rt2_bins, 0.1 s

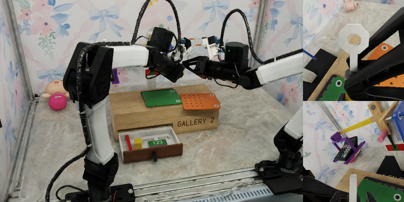R 321 -51 277, 71 70 -6, 57 -62 -55, 29. L 318 -19 249, 55 -63 -55, -82 -52 -24, 14. Camera -658 297 701, 85 -19 -49, -21 -98 0

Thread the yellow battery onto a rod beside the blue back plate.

0 128 128 128 128 128 127 187 127 127 128 129 128 127 255
